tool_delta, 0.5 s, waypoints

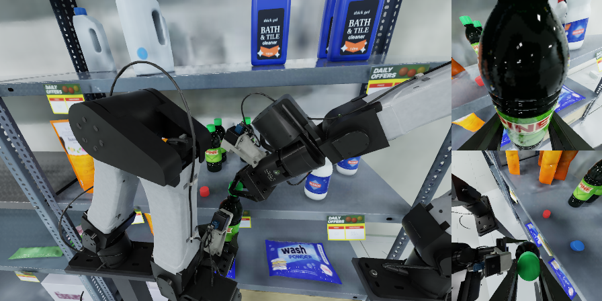R 12 270 354, -64 65 40, 56 4 83, 30. L -23 413 360, 42 14 90, 87 21 -44, 60. Camera 420, -2 45 90, 100 5 0

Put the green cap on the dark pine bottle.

R493499508500499500470 L500500500500500500460
